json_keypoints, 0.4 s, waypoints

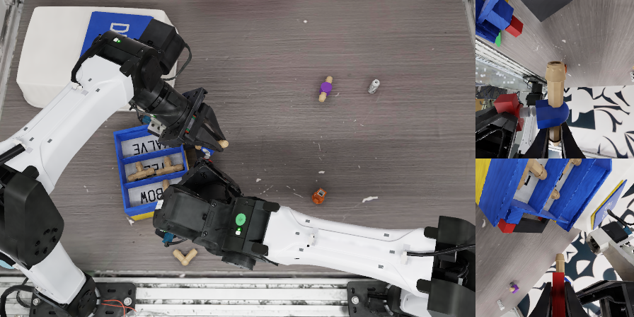R 218 64 162, 76 22 -61, 36 63 68, 14. L 258 40 178, -31 -67 -68, 93 -37 -6, 14. Camera -8 -7 851, 33 1 -94, 0 -100 -2
{"right": {"points": [127.3, 36.6, 235.9, 212.0, 52.8, 150.8, 224.3, 74.2, 173.7]}, "left": {"points": [295.1, 119.6, 259.6, 273.9, 33.4, 177.0, 242.3, 45.9, 179.1]}}

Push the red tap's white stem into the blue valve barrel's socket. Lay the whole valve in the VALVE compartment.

{"right": {"points": [127.5, 44.8, 241.0, 213.6, 60.9, 158.4, 222.0, 73.1, 171.9]}, "left": {"points": [294.3, 119.8, 259.4, 265.9, 36.4, 177.3, 247.3, 43.8, 178.7]}}
